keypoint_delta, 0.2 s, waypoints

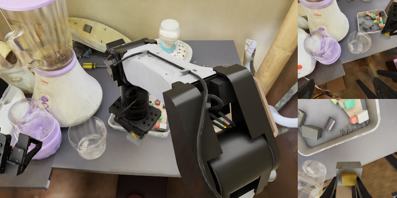R -33 569 348, -3 100 0, 83 3 -56, 31. L -254 450 259, 23 76 60, 94 -2 -33, 94. Camera 665, 0 78 62, 100 0 0

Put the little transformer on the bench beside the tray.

R498526497512501498506499507 L500500500504500499496500502
